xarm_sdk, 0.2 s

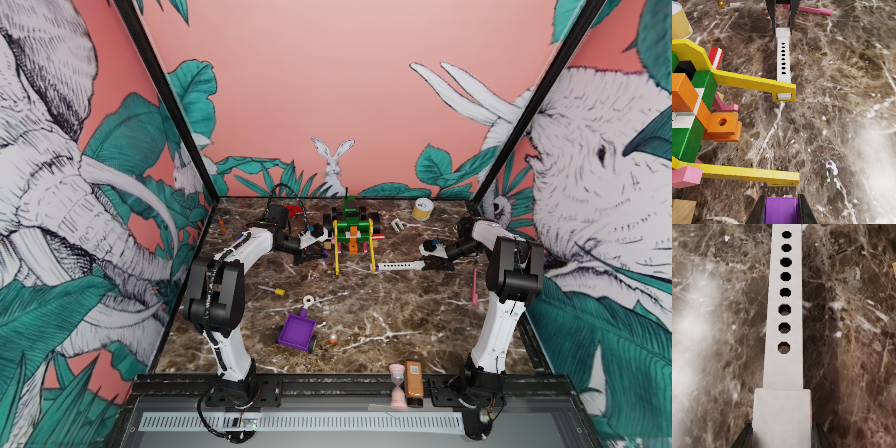R 381 -255 50, -2 71 -70, 100 6 3, 30. L 360 96 147, 5 -87 -50, -100 -5 -2, 15. Camera -118 71 880, 63 -2 -77, 0 -100 2
right.set_servo_cartesian([380.7, -254.9, 49.8, 177.6, -45.5, 95.3])
right.set_gripper_position(277)
left.set_servo_cartesian([360.3, 96.2, 147.3, -177.8, -60.1, -89.2])
left.set_gripper_position(141)

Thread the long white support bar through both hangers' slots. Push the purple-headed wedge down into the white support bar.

right.set_servo_cartesian([379.1, -233.0, 51.2, 177.5, -45.9, 95.0])
right.set_gripper_position(0)
left.set_servo_cartesian([360.4, 96.2, 146.8, -178.1, -60.0, -89.0])
left.set_gripper_position(0)
